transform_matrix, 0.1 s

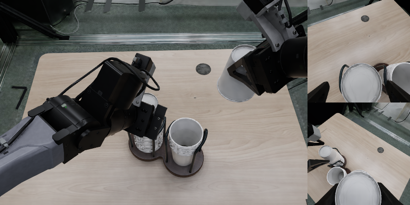R 351 -152 331, 56 47 -68, 64 -77 0, 59. L 350 41 189, 61 -31 -72, -44 -90 1, 91. Camera 5 -3 718, 56 3 -83, 1 -100 -3
right matrix: 0.527 0.639 0.561 0.351 0.437 -0.769 0.467 -0.152 0.729 -0.001 -0.684 0.331; gripper: 0.059
left matrix: 0.652 -0.443 0.615 0.350 -0.313 -0.896 -0.315 0.041 0.691 0.013 -0.723 0.189; gripper: 0.091

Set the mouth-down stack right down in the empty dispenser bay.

right matrix: 0.527 0.624 0.576 0.355 0.427 -0.781 0.455 -0.148 0.734 0.006 -0.679 0.332; gripper: 0.058
left matrix: 0.522 -0.566 0.638 0.323 -0.327 -0.823 -0.464 0.076 0.788 0.034 -0.615 0.230; gripper: 0.092
